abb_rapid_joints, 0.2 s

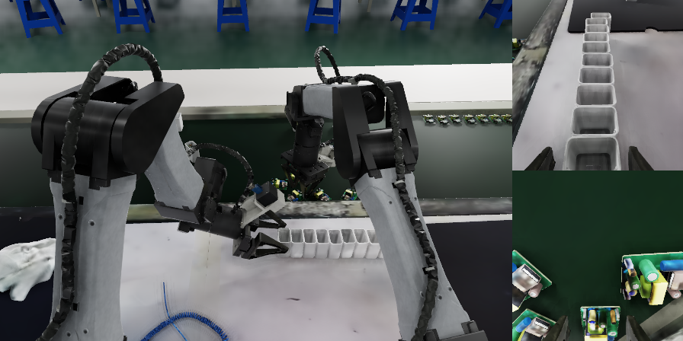R joints 10 153 128 -67 -3 67, 486 -105 2, -4 5 -100, -84 -55 1, 45. L joints -15 123 49 14 62 58, 309 -42 42, -2 -91 -40, -100 2 0, 57. Camera -109 11 573, 76 -1 -65, -2 -100 -1
T_ROB_R: MoveAbsJ [10.3,153.4,128.3,-66.9,-2.9,66.8], vmax, fine, tool0;
T_ROB_R: g_MoveTo 44.7;
T_ROB_L: MoveAbsJ [-15.5,123.4,48.9,13.8,62.5,57.7], vmax, fine, tool0;
T_ROB_L: g_MoveTo 57.1;

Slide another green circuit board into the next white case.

T_ROB_R: MoveAbsJ [10.3,153.9,127.5,-66.0,-3.0,66.3], vmax, fine, tool0;
T_ROB_R: g_MoveTo 44.8;
T_ROB_L: MoveAbsJ [-15.6,125.0,48.8,14.5,60.6,57.3], vmax, fine, tool0;
T_ROB_L: g_MoveTo 56.3;
